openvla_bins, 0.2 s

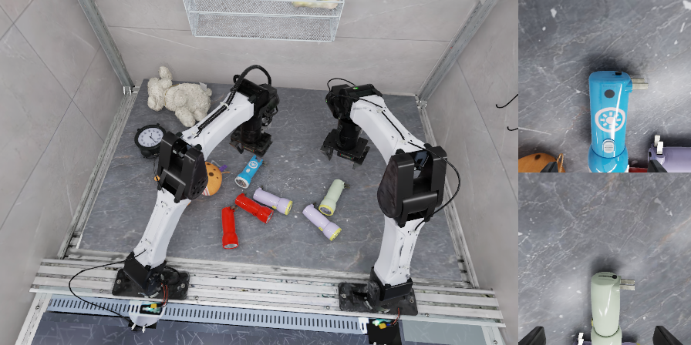R 248 -34 861, 13 55 82, 85 37 -38, 74. L -25 -56 899, -3 54 84, 88 41 -23, 62. Camera 840, 1 -50 -87

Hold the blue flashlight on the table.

129 131 131 126 129 128 200 128 128 128 128 128 128 169
